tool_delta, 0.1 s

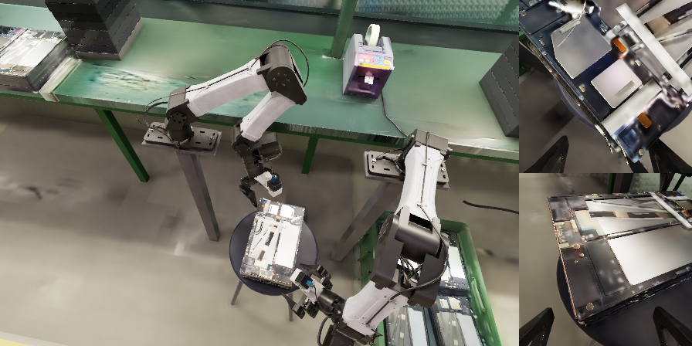R 111 828 185, -67 48 57, 59 -12 80, 95. L 26 819 450, 30 80 -52, -82 -7 -57, 77. Camera 603, 1 83 56, 100 -1 0

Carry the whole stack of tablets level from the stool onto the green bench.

R474491517502500504494 L485497527511507491499
